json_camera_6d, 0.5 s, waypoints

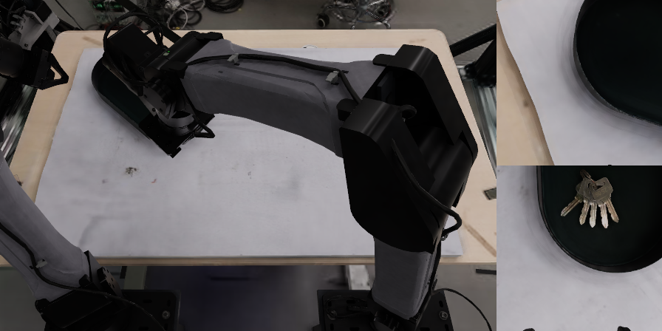R -121 -63 613, -18 12 98, 68 -71 21, 50. L -380 -177 689, 25 4 97, 92 30 -25, 31. Camera 633, 0 -47 -88
{"right": {"position": [-0.121, -0.063, 0.613], "rotation": [-0.713, -0.699, -0.047, 0.677, -0.705, 0.208], "gripper": 0.050}, "left": {"position": [-0.380, -0.177, 0.689], "rotation": [0.295, -0.954, -0.042, 0.921, 0.296, -0.254], "gripper": 0.031}}

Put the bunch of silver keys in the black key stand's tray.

{"right": {"position": [-0.126, -0.063, 0.598], "rotation": [-0.673, -0.731, -0.113, 0.693, -0.677, 0.247], "gripper": 0.051}, "left": {"position": [-0.379, -0.197, 0.660], "rotation": [0.385, -0.912, -0.142, 0.883, 0.409, -0.232], "gripper": 0.032}}
